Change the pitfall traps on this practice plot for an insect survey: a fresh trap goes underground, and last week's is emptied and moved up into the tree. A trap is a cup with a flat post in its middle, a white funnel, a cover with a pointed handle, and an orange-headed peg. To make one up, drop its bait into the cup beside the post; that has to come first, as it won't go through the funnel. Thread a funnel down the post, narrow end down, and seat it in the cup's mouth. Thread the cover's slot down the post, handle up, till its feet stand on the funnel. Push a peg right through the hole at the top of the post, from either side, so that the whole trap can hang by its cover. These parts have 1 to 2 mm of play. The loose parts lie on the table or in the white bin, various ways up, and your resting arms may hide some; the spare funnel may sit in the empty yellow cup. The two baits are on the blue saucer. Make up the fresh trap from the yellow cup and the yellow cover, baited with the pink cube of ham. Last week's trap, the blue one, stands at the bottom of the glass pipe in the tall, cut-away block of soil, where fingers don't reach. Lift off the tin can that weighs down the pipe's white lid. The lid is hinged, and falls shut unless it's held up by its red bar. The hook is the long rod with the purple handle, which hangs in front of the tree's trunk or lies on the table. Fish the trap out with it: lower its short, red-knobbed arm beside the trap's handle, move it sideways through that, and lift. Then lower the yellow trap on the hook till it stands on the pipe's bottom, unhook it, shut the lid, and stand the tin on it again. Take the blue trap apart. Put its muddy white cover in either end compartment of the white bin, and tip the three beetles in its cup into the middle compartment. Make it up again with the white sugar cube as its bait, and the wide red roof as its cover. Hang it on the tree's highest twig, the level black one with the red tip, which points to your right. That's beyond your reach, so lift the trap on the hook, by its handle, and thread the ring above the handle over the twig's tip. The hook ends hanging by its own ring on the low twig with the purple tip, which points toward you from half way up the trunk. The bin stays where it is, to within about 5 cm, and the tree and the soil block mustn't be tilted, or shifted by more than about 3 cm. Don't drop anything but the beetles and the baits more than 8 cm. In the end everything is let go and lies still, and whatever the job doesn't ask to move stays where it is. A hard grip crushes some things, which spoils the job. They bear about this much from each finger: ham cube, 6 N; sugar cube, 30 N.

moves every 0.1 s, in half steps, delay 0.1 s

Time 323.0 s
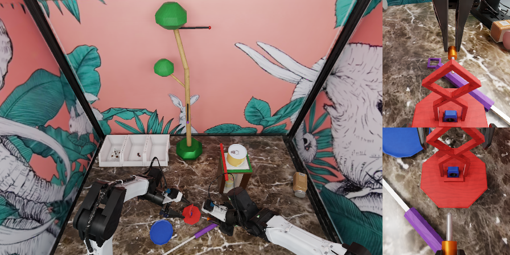C545 R519701320434572521531500595011 L497701329590531471469499405058

R484498512 L524502495
R486496513 L523500497
R485498510 L521498496
R490496510 L520500493
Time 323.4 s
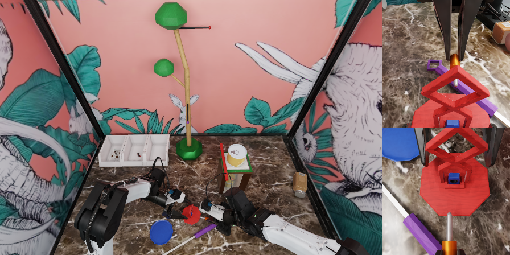C545 R517701320434572521531501595011 L500702328590531470469498405058

R494496510 L518500492
R497494510 L519500490505502498500
R497494510 L516498493
R498494508 L511496497
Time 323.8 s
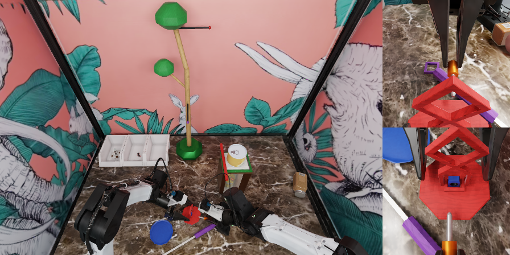C545 R516701320434572521531501595011 L501703327590530470469497405058

R498494508 L505498498
R498496508 L505498498
R499498506 L505498498
L505498498
